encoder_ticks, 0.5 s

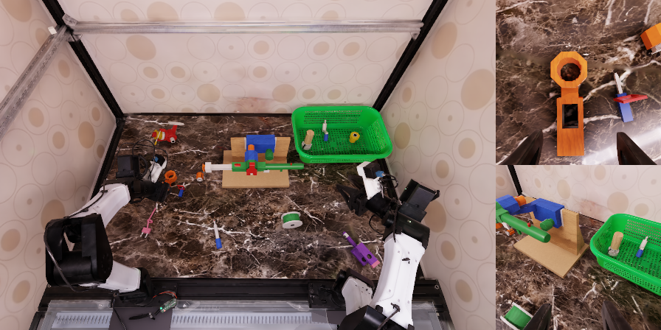R joints -26 53 44 -34 -58 -39, 273 -305 235, 77 53 -36, 56 -83 -2, 43. L joints 7 88 48 -23 15 26, 350 305 57, 47 -20 -86, -38 -93 1, 64. Camera -89 -15 912, 53 0 -85, 0 -100 0
1750,2650,2544,1657,1383,1610,43,2123,3052,2594,1786,2219,2340,64

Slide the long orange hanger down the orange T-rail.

1750,2650,2544,1657,1383,1610,44,2134,3050,2604,1771,2198,2331,64
